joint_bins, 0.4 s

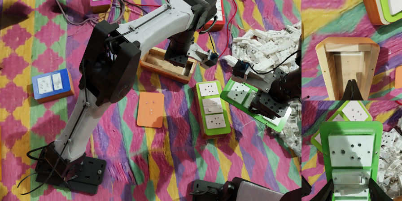R joints -9 84 70 -74 -8 -76, 255 -245 147, 6 14 -99, 92 -39 0, 56. L joints -33 137 120 -76 1 67, 380 -19 51, -4 2 -100, -98 17 5, 3. Camera 12 -6 704, 32 6 -94, 19 -98 0

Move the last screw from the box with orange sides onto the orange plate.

128 128 128 128 128 128 133 118 42 1 170 126 126 3
